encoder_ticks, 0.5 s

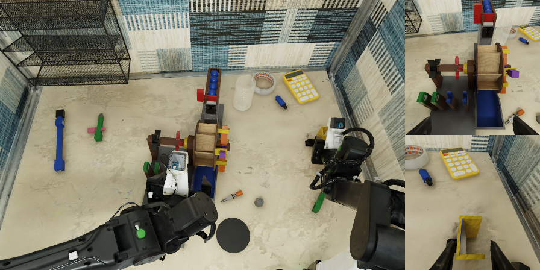R joints -21 99 34 35 -9 -10, 408 -439 64, 85 -18 -50, -16 -98 8, 43. L joints -69 88 68 -33 -46 -43, 251 -6 204, 81 -14 -56, -17 -99 0, 94. Camera 19 -46 827, 49 -2 -87, -5 -100 -1
1806,3169,2440,2444,1951,1937,43,1259,3051,2827,1674,1523,1562,94

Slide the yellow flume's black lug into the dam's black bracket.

1809,3220,2462,2469,1937,1934,43,1259,3051,2827,1674,1523,1562,94
